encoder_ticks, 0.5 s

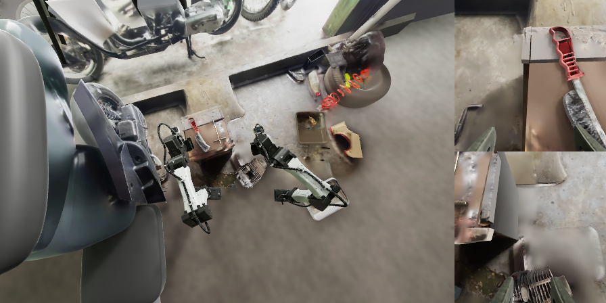R joints 48 92 89 -52 12 25, 306 -7 459, 53 27 -81, 35 -93 -8, 33. L joints 25 69 64 -44 7 4, 308 412 450, 64 17 -75, 31 -95 5, 73. Camera 73 141 1244, 22 1 -98, 3 -100 -1
2592,3100,3065,1453,2184,2330,33,2331,2832,2777,1542,2125,2089,73

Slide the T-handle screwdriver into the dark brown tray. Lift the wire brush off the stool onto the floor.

2654,3221,3161,1541,2213,2351,32,2202,2825,2762,1554,1980,1938,72
